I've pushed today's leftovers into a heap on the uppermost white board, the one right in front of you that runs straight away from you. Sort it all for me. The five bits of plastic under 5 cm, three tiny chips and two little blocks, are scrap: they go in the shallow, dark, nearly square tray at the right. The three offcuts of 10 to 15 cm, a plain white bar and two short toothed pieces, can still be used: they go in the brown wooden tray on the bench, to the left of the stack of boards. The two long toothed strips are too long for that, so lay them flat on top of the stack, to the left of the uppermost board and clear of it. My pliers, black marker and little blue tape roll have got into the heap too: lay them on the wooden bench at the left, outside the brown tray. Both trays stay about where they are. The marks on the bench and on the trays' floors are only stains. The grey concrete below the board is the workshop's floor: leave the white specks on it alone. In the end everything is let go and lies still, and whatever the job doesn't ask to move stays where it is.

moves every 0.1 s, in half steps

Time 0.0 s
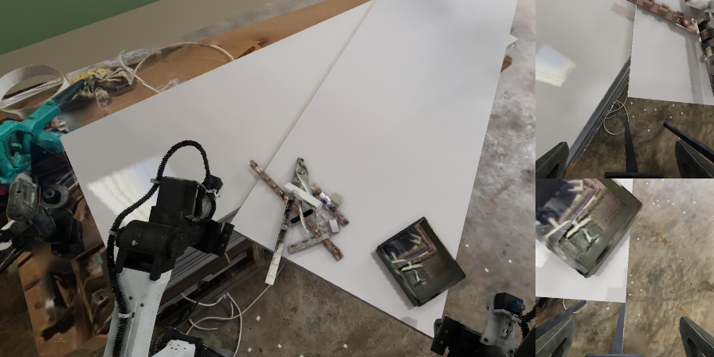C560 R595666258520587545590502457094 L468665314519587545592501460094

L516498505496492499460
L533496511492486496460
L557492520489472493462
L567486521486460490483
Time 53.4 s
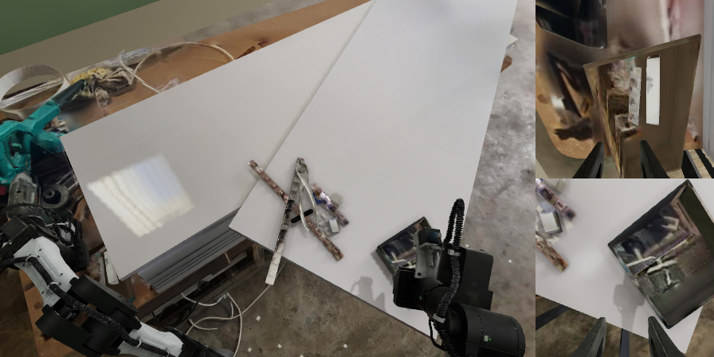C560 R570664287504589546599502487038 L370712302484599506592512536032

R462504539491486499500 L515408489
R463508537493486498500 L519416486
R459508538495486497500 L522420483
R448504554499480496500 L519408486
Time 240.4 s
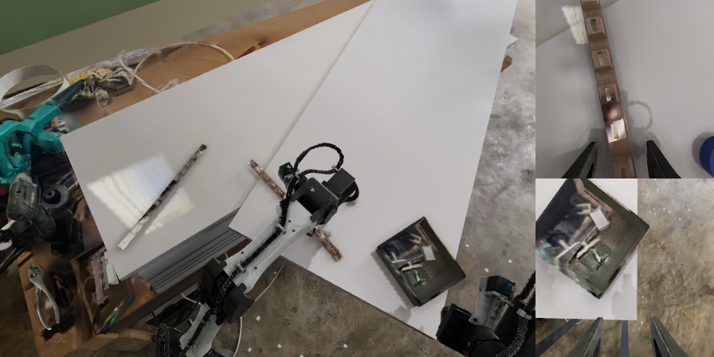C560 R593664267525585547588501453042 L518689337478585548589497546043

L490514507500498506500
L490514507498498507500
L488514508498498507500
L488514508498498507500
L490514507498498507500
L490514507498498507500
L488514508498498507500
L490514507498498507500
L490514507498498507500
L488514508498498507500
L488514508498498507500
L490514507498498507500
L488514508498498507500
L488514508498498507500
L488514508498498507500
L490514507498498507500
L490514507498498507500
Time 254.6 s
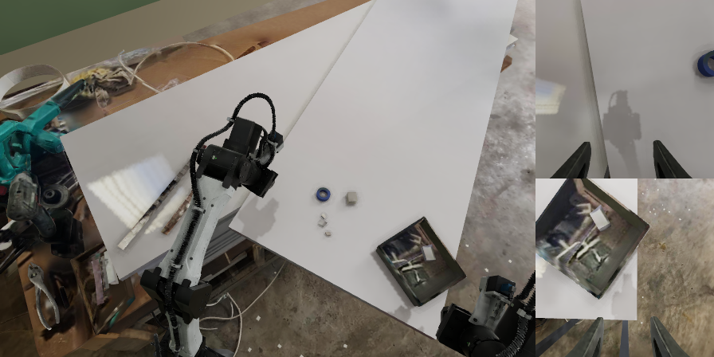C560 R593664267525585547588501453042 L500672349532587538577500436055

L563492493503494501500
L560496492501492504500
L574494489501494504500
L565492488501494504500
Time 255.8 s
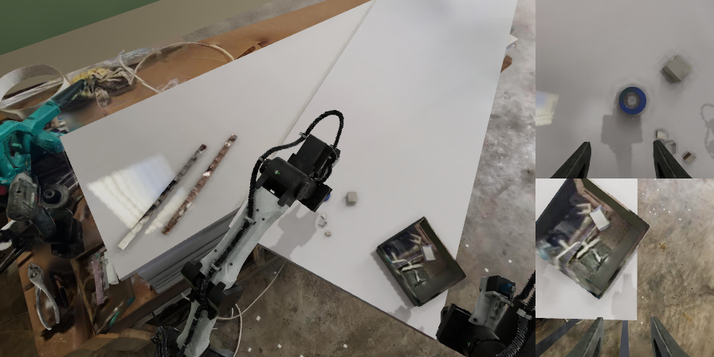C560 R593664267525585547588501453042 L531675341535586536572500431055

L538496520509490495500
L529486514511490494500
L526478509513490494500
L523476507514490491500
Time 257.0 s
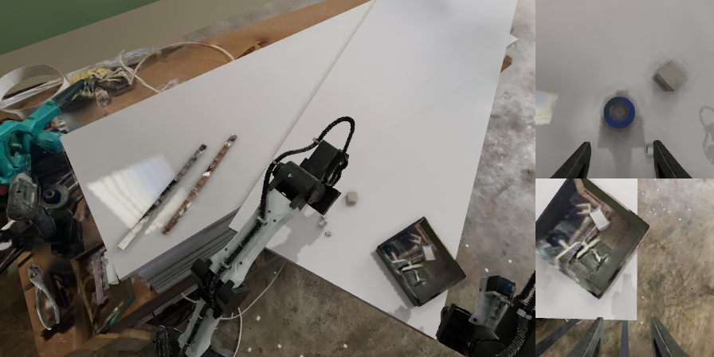C560 R593664267525585547588501453042 L536678340535587536572500431055

L507486517509494495500
L507486517509494495500
L505482517509494495500
L505482517509494495500
L505482515509494495500
L505482515509494495500
L505482515509494495500
L505482517509494495500
L505482515509494495500
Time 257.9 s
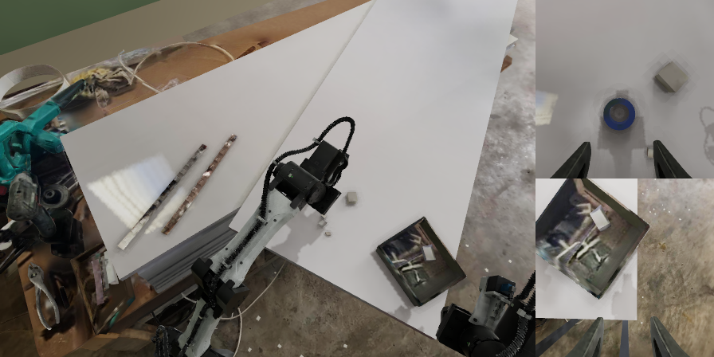C560 R593664267525585547588501453042 L536679341535587536572500431055

L505484515507494496500
L504484513507494496500
L504484513507494496500
L509496520508492498500
L515508527508492498500
L520528538506490500500
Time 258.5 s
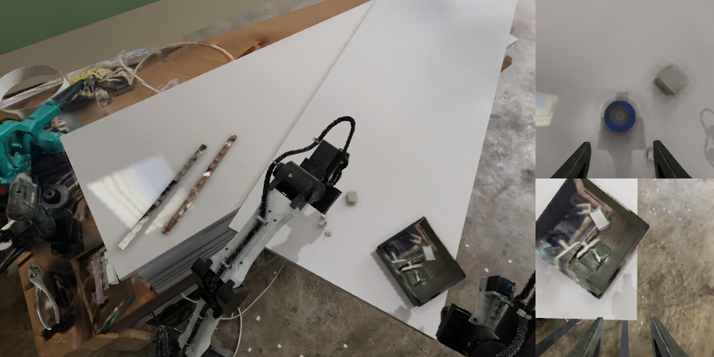C560 R593664267525585547588501453042 L537678341535586538573500431055

L524546543503490503500
L520548538501490504500
L517546534501490504500
L514526531504490501500
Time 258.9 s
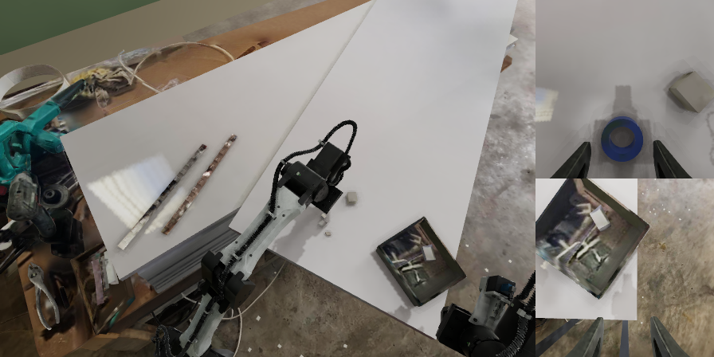C560 R593664267525585547588501453042 L539686345532588536574501432055

L513522529504490501500
L510530526503490501500
L512528526504490501500
L512518524506492498500
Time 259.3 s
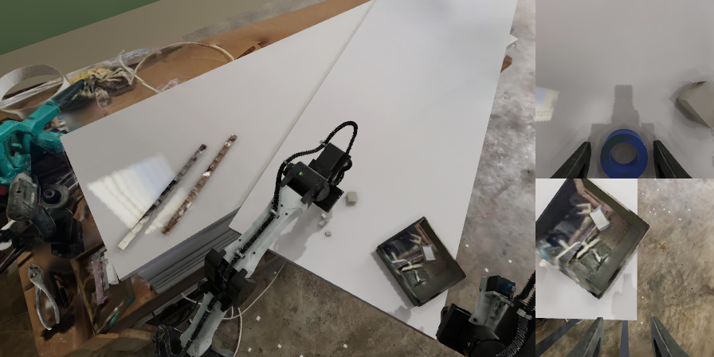C560 R593664267525585547588501453042 L540689347532587537574501433055

L502508512504496499500
L493502498500500500500
L490502495
L491502492
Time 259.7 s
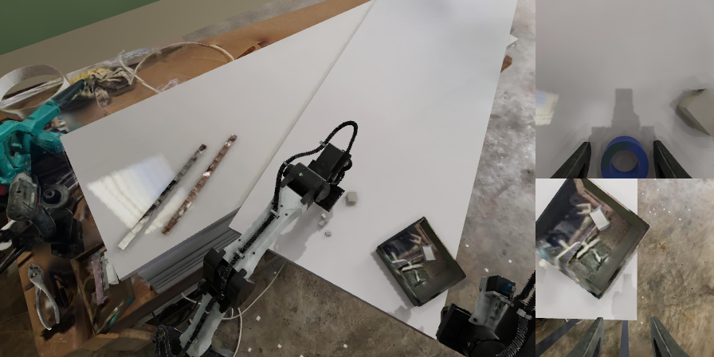C560 R593664267525585547588501453042 L541689348533586539575501433055

L493502492
L493504492
L493502492
L493502492
L493504492
L493504492
L493502492
L493504492
L491504492
L491502492
L493504492
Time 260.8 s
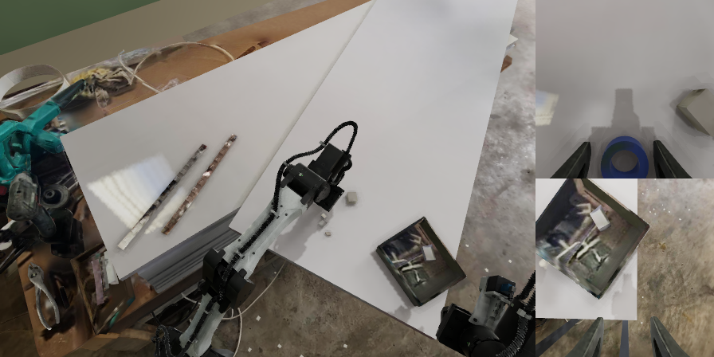C560 R593664267525585547588501453042 L541689348533586539575501433055

L493502492497500503495
L493504492497500503495
L493502492497500503492
L493502492497500503492
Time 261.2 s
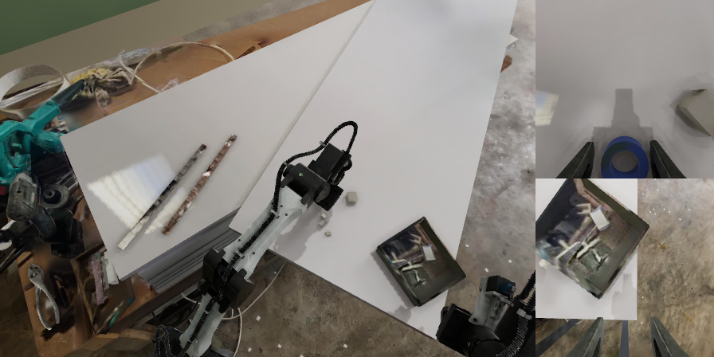C560 R593664267525585547588501453042 L541689348533586539575501433047

L493502492497500503492
L493504492495500504492
L493504492495500504492
L493502492497500503492
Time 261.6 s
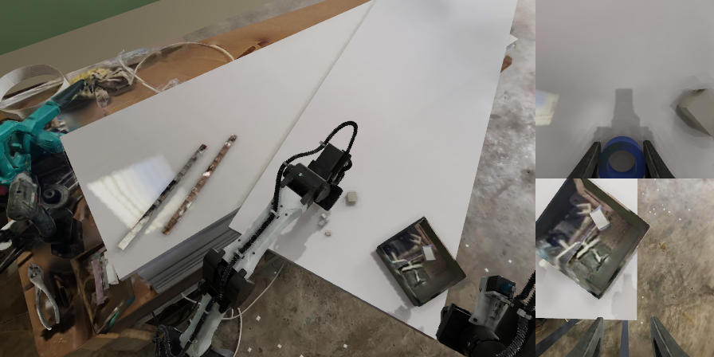C560 R593664267525585547588501453042 L541689348533586539575501433037

L495502491497500503492
L495502491497500503495
L493502492497500503495
L492494488495500504506
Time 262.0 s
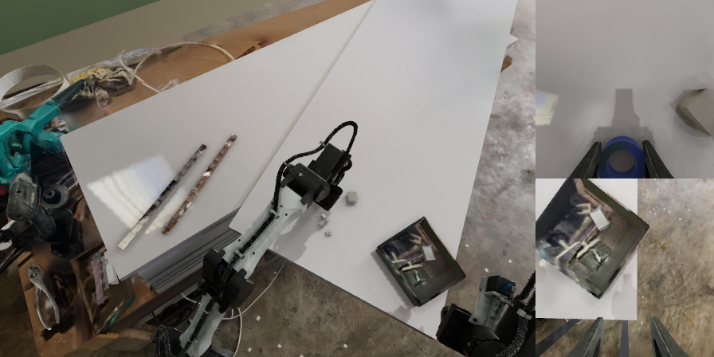C560 R593664267525585547588501453042 L541689348533586539575501433036

L489486485495500506500
L492456488505500496500
L499432496517500486500
L499434498515500489500
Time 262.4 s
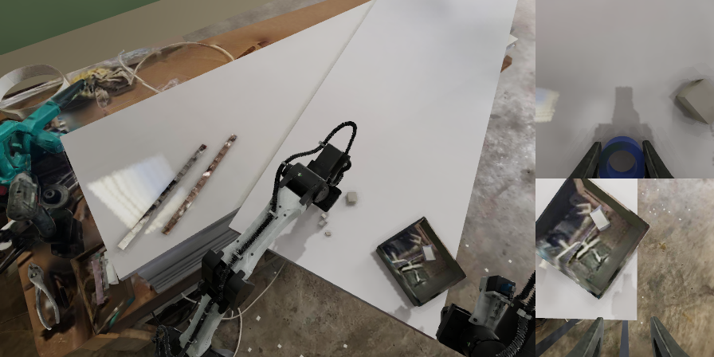C560 R593664267525585547588501453042 L539688346532587537575501433036

L500422500515500489500
L504410505517500486500
L501418504515500489500
L499442503512498490500
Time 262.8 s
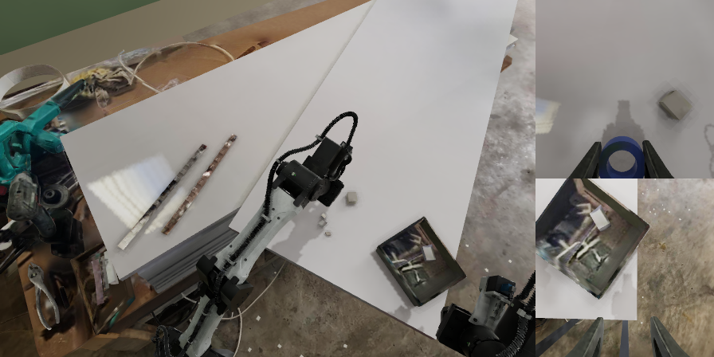C560 R593664267525585547588501453042 L540677347538581544575501433036

L497460505510498491500
L497472505506500494500
L499470504508500493500
L503462503510500491500
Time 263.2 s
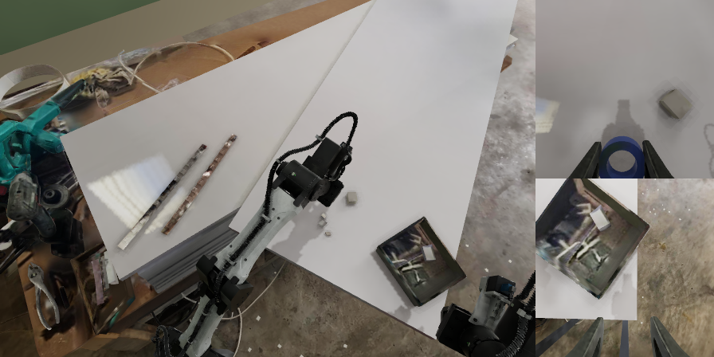C560 R593664267525585547588501453042 L540678346537582543575501433036

L505462503510500491500
L505460503510500491500
L505458503510500491500
L503458503510500491500
L503458503510500491500
L503458503510500491500
L505458503510500491500
L505458503510500491500
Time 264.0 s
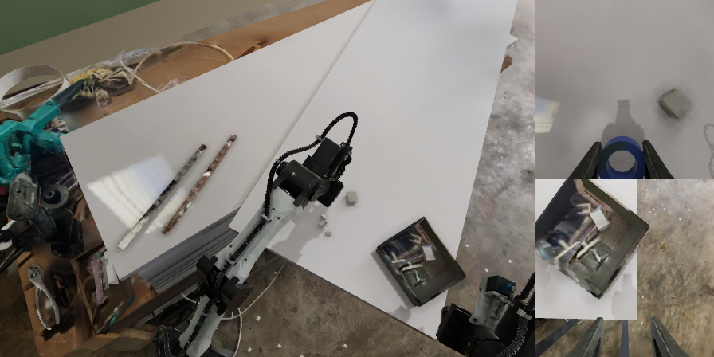C560 R593664267525585547588501453042 L540677347537582543575501433036

L505460503510500491500
L503466503508500493500
L503466503508500493500
L503466503508500493500
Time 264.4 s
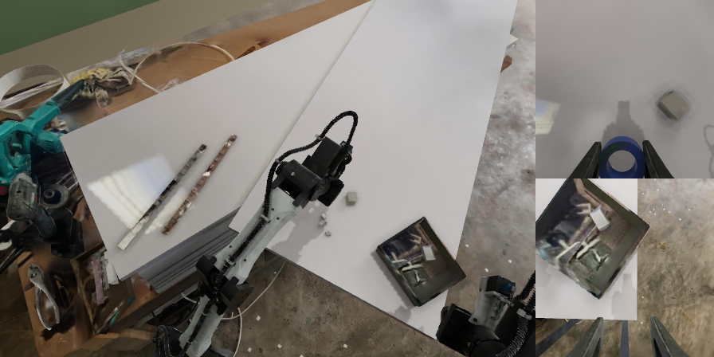C560 R593664267525585547588501453042 L540676347538581544575501433036

L501470504508500493500
L501472502506500494500
L501474502506500494500
L503474501506500494500
L503474501506500494500
L503474501506500494500
L503474501506500494500
L503474501506500494500
L503474501506500494500
L503474501506500494500
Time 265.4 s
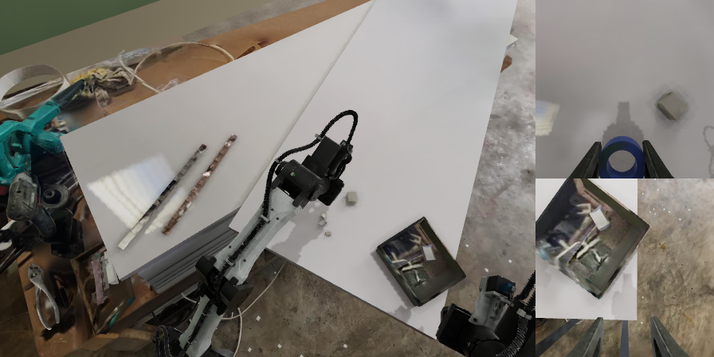C560 R593664267525585547588501453042 L540675347539581545575501433036

L501476502506500494500
L501484502
L501494502
L503508501
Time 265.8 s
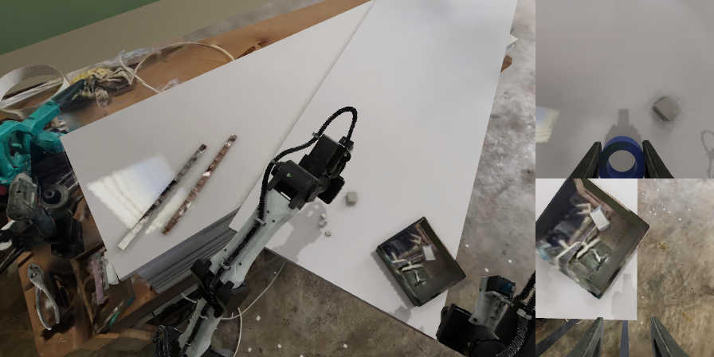C560 R593664267525585547588501453042 L540671347542577548575501433036

L503516501
L501516502
L501516502
L501514502
L502514499
L500514500
L501514502
L491514499
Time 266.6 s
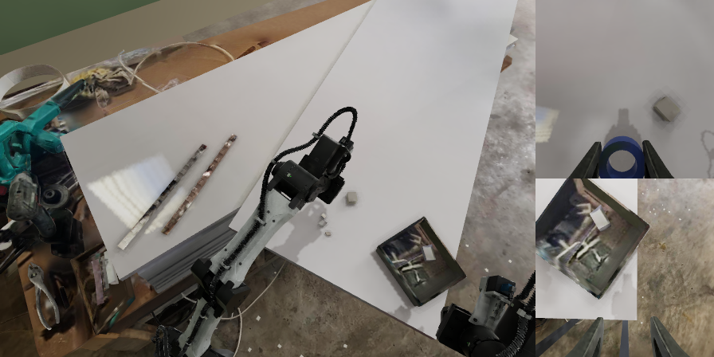C560 R593664267525585547588501453042 L540671347541578548575501433036

L484512497
L464510492
L448502493499498503500
L427498494500492500500
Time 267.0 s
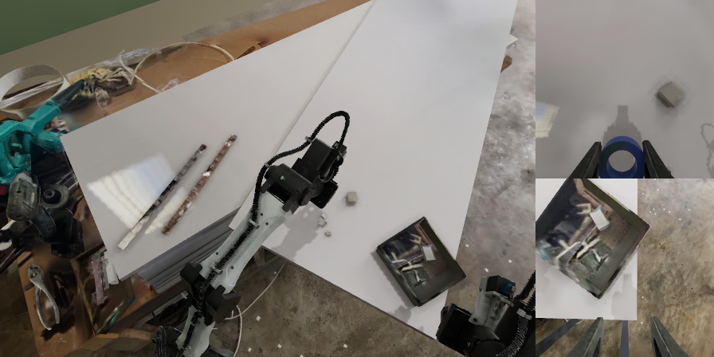C560 R593664267525585547588501453042 L534672344540579546575500434036

L417496495502490499500
L440502496502492499500
L442502497502492499500
L438508496501492502500
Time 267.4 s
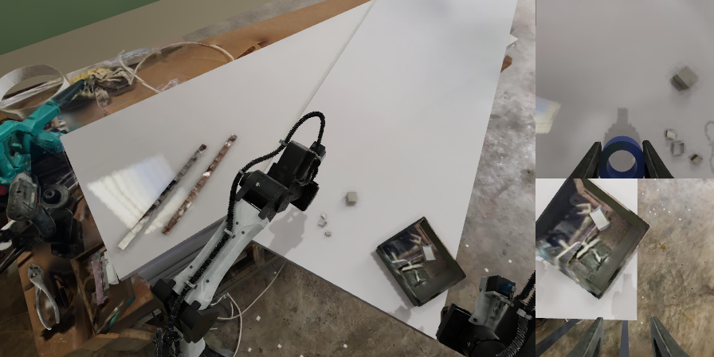C560 R593664267525585547588501453042 L523670342539578549579500438036

L424516492497490503500
L413510492497486503500
L413506490497486503500
L414508487497486503500
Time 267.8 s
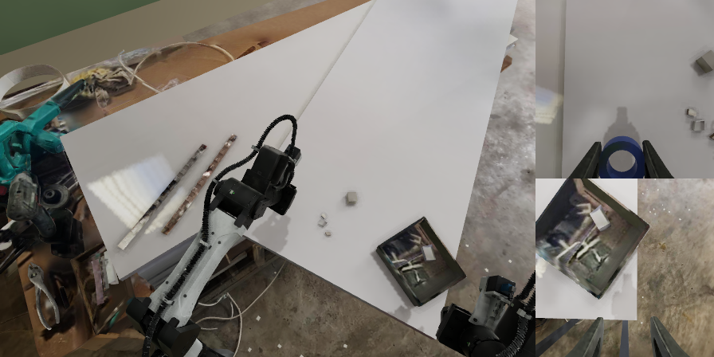C560 R593664267525585547588501453042 L509669339534578552584500445036

L436514491497490503500
L434518489495490504500
L431520488492490502500
L416520487492488502500
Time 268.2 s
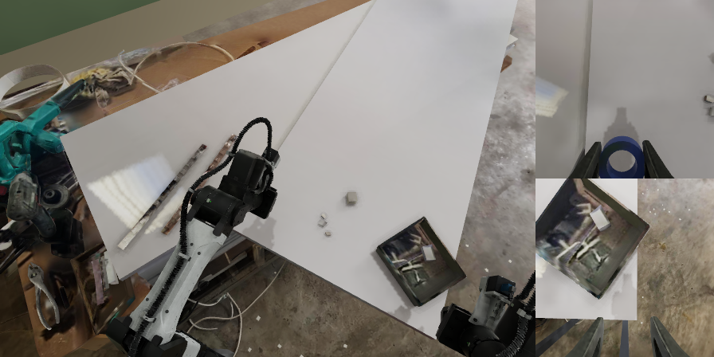C560 R593664267525585547588501453042 L497669337531578554587499451036

L433516487493490504500
L434516483493490504500
L431522480490490503500
L413530477487486504500
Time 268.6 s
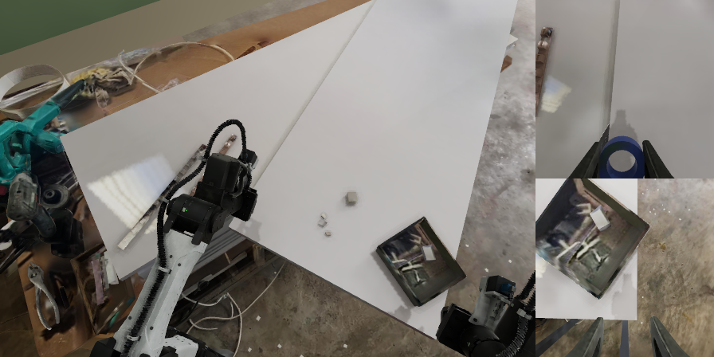C560 R593664267525585547588501453042 L486667335527577557591499458036

L429526480487490504500
L433526475487492504500
L430532470483492505500
L415536464481488506500
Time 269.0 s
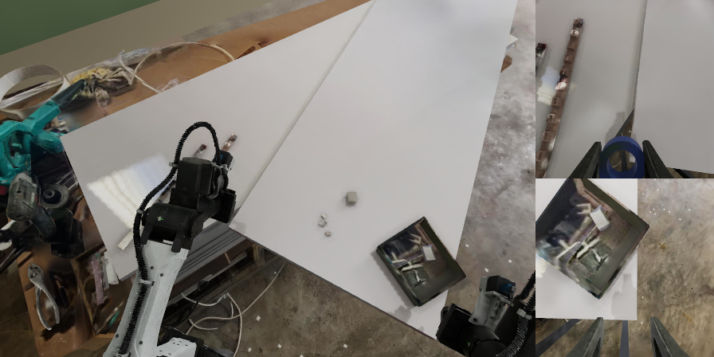C560 R593664267525585547588501453042 L474666334523576560594499466036

L433534468482490503500
L436534463482492503500
L434536462480490502500
L418536459480488502500
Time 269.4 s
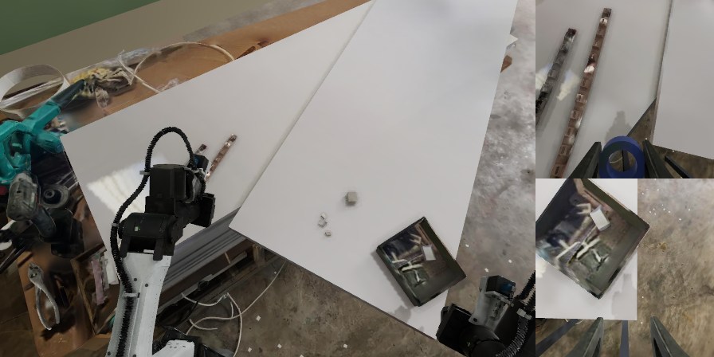C560 R593664267525585547588501453042 L462666331517577562597499475036

L438534463480492502500
L441536460479492500500
L440536456479492498500
L424538451479488498500
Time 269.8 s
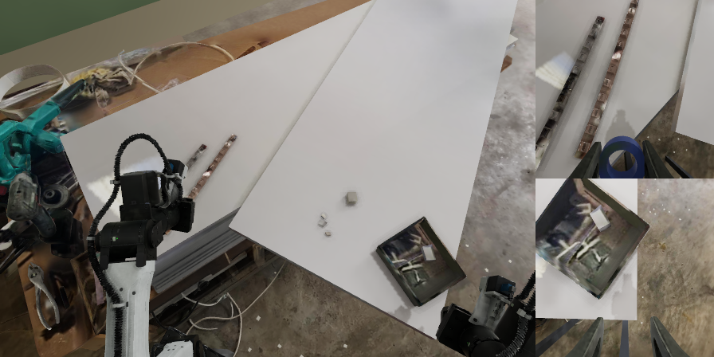C560 R593664267525585547588501453042 L450666327511578562599499483036

L443536457480492498500
L450536455480494496500
L448536454481492493500
L431536446479488494500
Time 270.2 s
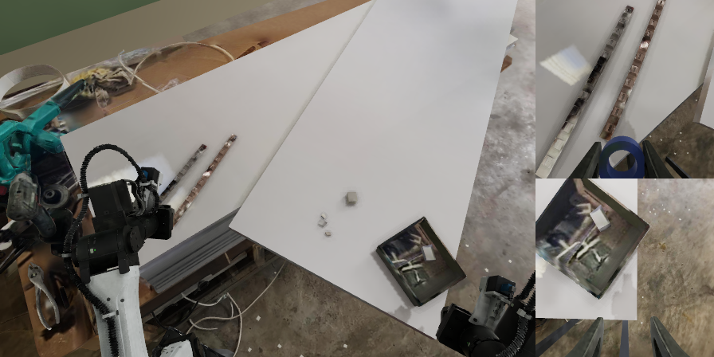C560 R593664267525585547588501453042 L438666322505578562600499493036

L455536456481494493500
L461534456481496491500
L458534452482494491500
L443534445482490489500
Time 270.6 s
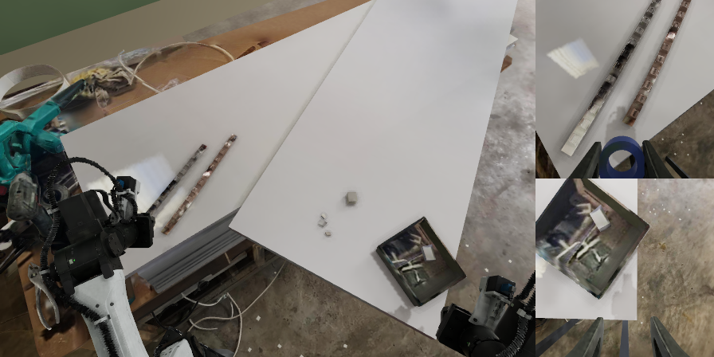C560 R593664267525585547588501453042 L427667317500579561600499501036

L438532442482488489500
L443532440484490488500
L447532443484492488500
L447530445485492486500
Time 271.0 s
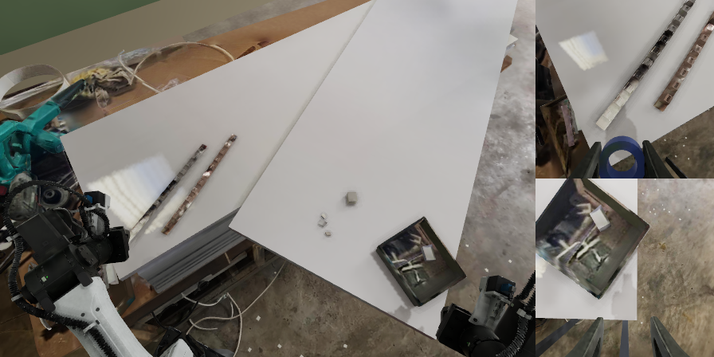C560 R593664267525585547588501453042 L414668308493581559599500513036

L447530445486494483500
L444530448486492483500
L466526465489498485500
L468524466491498484500
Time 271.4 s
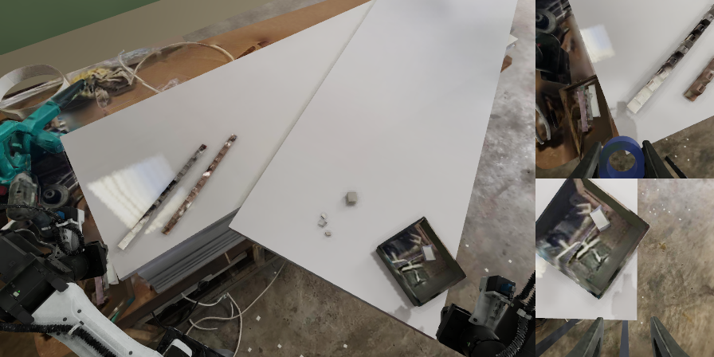C560 R593664267525585547588501453042 L404669301488582556598500521036

L463522461492496482500
L445524450492490482500
L459526463492494482500
L463526463491496480500
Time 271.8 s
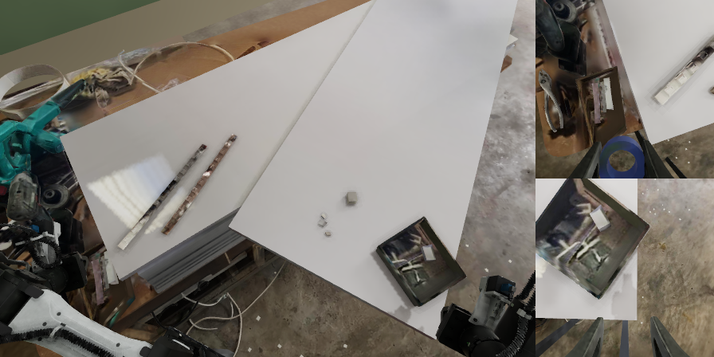C560 R593664267525585547588501453042 L394670294484583554596500529036

L461524462493496479500
L445524452495490478500
L463526461495494478500
L466534465495496478500
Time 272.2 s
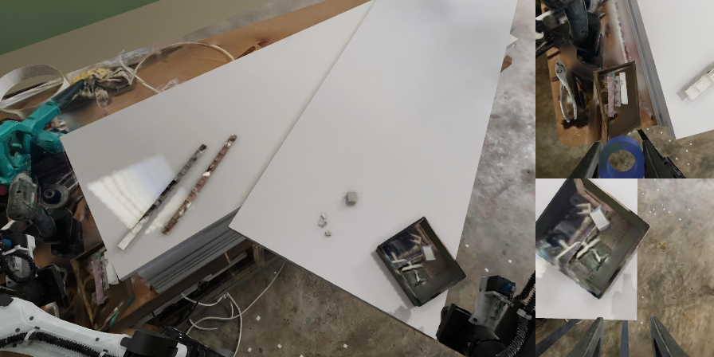C560 R593664267525585547588501453042 L384671287481583552593500536036

L463538463497494478500
L450544455497490478500
L462542466499492477500
L464552472500494479500
